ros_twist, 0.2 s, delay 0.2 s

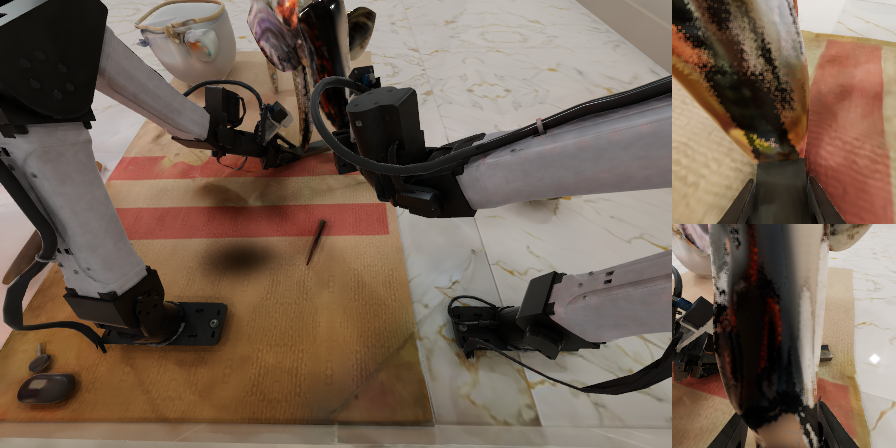R 327 -17 157, 89 29 -36, 30 -95 -1, 46. L 429 125 19, 33 -80 -50, -92 -38 1, 35. Camera -30 0 454, 48 1 -88, 1 -100 -1

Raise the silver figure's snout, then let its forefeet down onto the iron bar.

right_twist: {linear: {x: -0.020, y: 0.007, z: -0.038}, angular: {x: 0.12, y: 0.16, z: 0.06}}
right_gripper: {position: 0.085}
left_twist: {linear: {x: -0.033, y: 0.001, z: -0.036}, angular: {x: 0.10, y: 0.17, z: 0.02}}
left_gripper: {position: 0.073}
